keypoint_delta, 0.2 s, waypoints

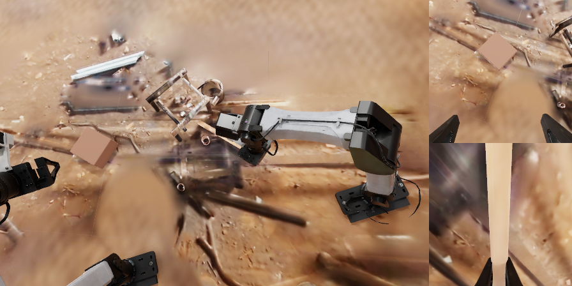R 26 789 230, 5 100 -4, 59 0 81, 15. L -517 546 137, -12 87 48, 97 0 26, 94. Camera 855, -13 94 33, 99 14 0

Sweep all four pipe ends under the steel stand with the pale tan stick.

R521478467509499513492499489 L500500500505500501496500499
